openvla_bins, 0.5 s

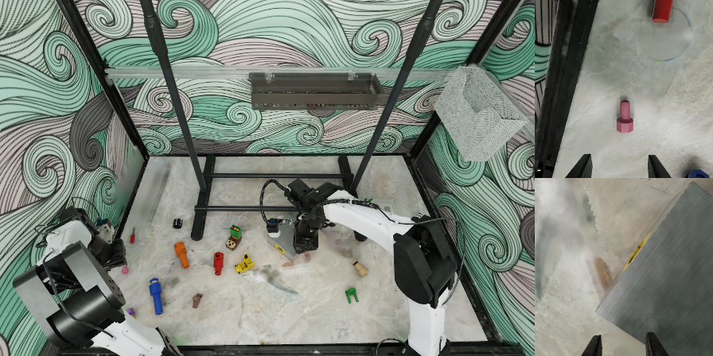R 96 208 814, -18 68 71, 12 -70 70, 29. L -449 260 788, -4 58 82, 93 -28 24, 39. Camera 844, 1 -63 -78

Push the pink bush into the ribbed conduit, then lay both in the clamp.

181 115 134 123 176 176 92 128 128 128 128 128 128 102
